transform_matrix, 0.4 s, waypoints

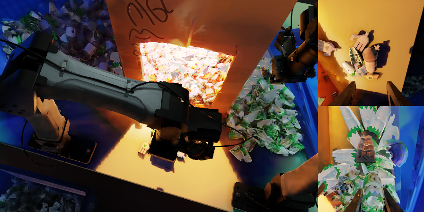R 342 -270 117, 11 5 -99, 31 -95 -2, 31. L 58 1 98, 0 2 -100, -100 4 0, 47. Camera -113 -30 717, 41 12 -90, 27 -96 0
right matrix: 0.944 0.313 0.109 0.342 0.309 -0.950 0.054 -0.270 0.120 -0.017 -0.993 0.117; gripper: 0.031
left matrix: -0.039 -0.999 -0.004 0.058 -0.999 0.039 0.024 0.001 -0.023 0.005 -1.000 0.098; gripper: 0.047

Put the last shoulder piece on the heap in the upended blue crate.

right matrix: 0.946 0.305 0.110 0.342 0.301 -0.952 0.053 -0.269 0.121 -0.017 -0.993 0.107; gripper: 0.025
left matrix: 0.026 -1.000 -0.009 0.059 -0.999 -0.026 0.025 -0.002 -0.025 0.009 -1.000 0.056; gripper: 0.048
